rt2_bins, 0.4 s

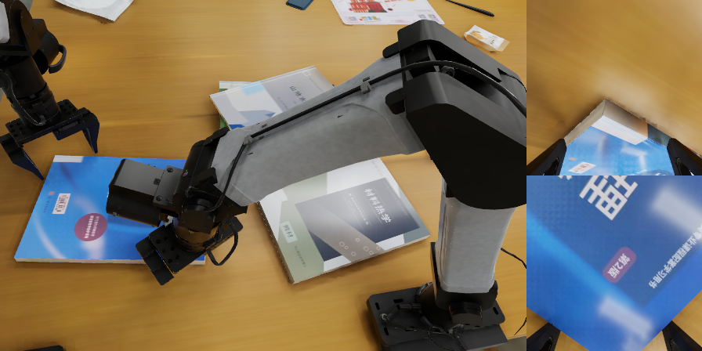R 158 47 17, 23 12 -97, 50 -86 1, 95. L 352 246 28, -17 -11 -98, 51 -86 1, 95. Camera -112 28 567, 58 -18 -80, -18 -98 9

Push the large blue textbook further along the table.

0 113 141 133 142 128 116 0 108 112 128 120 141 115 0
